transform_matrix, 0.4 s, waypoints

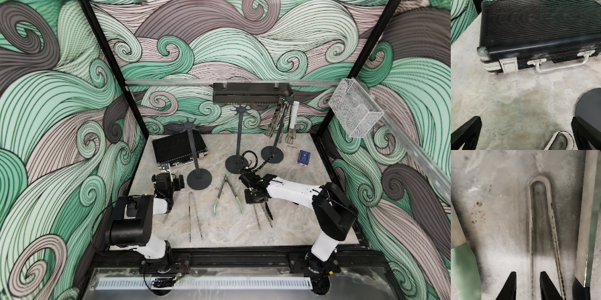R 269 -78 44, 26 3 -96, 12 -99 0, 24. L 377 343 64, 85 16 -51, 18 -98 -1, 94. Camera -130 60 887, 65 0 -76, 0 -100 0
right matrix: 0.957 0.122 0.263 0.269 0.117 -0.993 0.033 -0.078 0.265 -0.001 -0.964 0.044; gripper: 0.024
left matrix: 0.501 0.180 0.846 0.377 0.086 -0.984 0.158 0.343 0.861 -0.007 -0.509 0.064; gripper: 0.094

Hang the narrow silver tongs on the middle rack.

right matrix: 0.954 0.128 0.270 0.271 0.122 -0.992 0.036 -0.080 0.272 -0.002 -0.962 0.018
left matrix: 0.501 0.180 0.846 0.377 0.086 -0.984 0.159 0.343 0.861 -0.007 -0.508 0.064
